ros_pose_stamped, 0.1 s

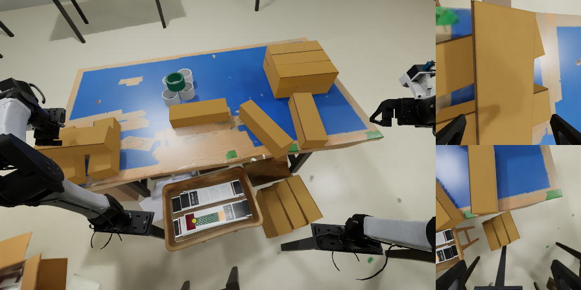R 278 -442 308, 47 -1 -88, -1 -100 1, 95. L 272 660 191, 22 38 -90, 94 15 30, 93. Camera -82 1 720, 52 8 -85, 7 -100 -5
right_pose: {position: {x: 0.2781, y: -0.4422, z: 0.3076}, orientation: {x: 0.971, y: -0.002, z: 0.240, w: 0.004}}
right_gripper: {position: 0.0946}
left_pose: {position: {x: 0.2721, y: 0.6604, z: 0.1914}, orientation: {x: -0.610, y: -0.759, z: -0.224, w: 0.033}}
left_gripper: {position: 0.0934}

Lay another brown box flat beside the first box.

right_pose: {position: {x: 0.2782, y: -0.4421, z: 0.3076}, orientation: {x: 0.971, y: -0.002, z: 0.240, w: 0.004}}
left_pose: {position: {x: 0.2727, y: 0.6601, z: 0.1863}, orientation: {x: -0.609, y: -0.758, z: -0.233, w: 0.030}}
left_gripper: {position: 0.0946}
